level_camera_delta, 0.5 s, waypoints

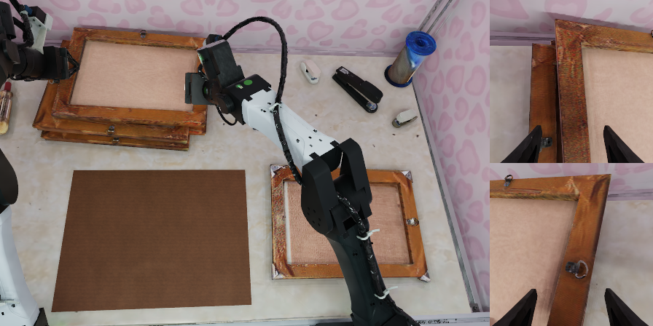R -32 766 565, -33 73 60, 94 25 21, 72. L -354 754 591, 28 79 55, 96 -27 -9, 64. Camera 863, 8 90 43, 100 -9 0

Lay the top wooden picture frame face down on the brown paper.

R508528495498501496499 L497534495495498502499
